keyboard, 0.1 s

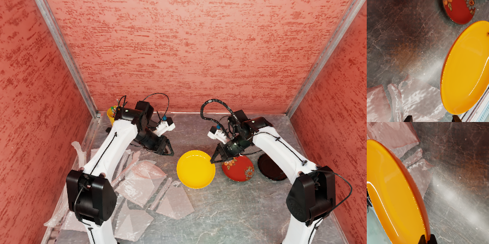R 132 697 395, -63 76 -12, 65 61 45, 3. L -48 662 408, 61 79 -4, 67 -54 -51, 34. Camera 870, 1 76 65, 100 -2 0

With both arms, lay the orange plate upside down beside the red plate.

R> x3
